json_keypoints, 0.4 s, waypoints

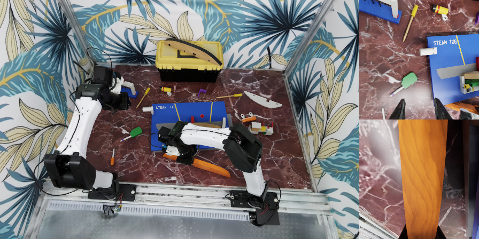R 149 -27 40, -6 -24 -97, 97 -26 0, 20. L 313 259 223, 42 -22 -88, -2 -97 24, 34. Camera -179 10 979, 50 2 -87, 5 -100 1
{"right": {"points": [156.5, 1.3, 156.5, 129.8, -22.0, 40.1, 168.2, -32.3, 40.2]}, "left": {"points": [262.8, 285.4, 328.5, 312.8, 232.2, 229.5, 313.9, 285.0, 216.6]}}

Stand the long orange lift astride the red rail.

{"right": {"points": [156.7, 1.2, 166.2, 139.3, -24.5, 49.9, 158.6, -29.7, 49.9]}, "left": {"points": [262.8, 285.5, 328.6, 312.8, 225.6, 231.3, 314.2, 291.6, 215.1]}}
